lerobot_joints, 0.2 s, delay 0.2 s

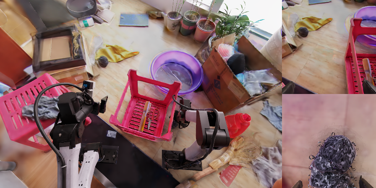R joints 1 102 33 -11 -1 31, 261 -231 35, 17 2 -98, -48 -87 -11, 73. L joints 10 42 56 -49 18 12, 244 231 383, 82 -17 -54, -20 -98 1, 91. Camera -25 16 1001, 43 1 -90, 7 -100 2
{"right_j1.pos": 0.9, "right_j2.pos": 102.3, "right_j3.pos": 33.1, "right_j4.pos": -11.3, "right_j5.pos": -0.9, "right_j6.pos": 30.5, "right_grip.pos": 79, "left_j1.pos": 9.6, "left_j2.pos": 42.0, "left_j3.pos": 56.2, "left_j4.pos": -49.3, "left_j5.pos": 18.0, "left_j6.pos": 11.8, "left_grip.pos": 99}

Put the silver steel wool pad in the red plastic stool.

{"right_j1.pos": 1.0, "right_j2.pos": 105.3, "right_j3.pos": 32.9, "right_j4.pos": -8.5, "right_j5.pos": -0.5, "right_j6.pos": 30.7, "right_grip.pos": 80, "left_j1.pos": 9.6, "left_j2.pos": 42.0, "left_j3.pos": 56.2, "left_j4.pos": -49.3, "left_j5.pos": 18.0, "left_j6.pos": 11.8, "left_grip.pos": 100}
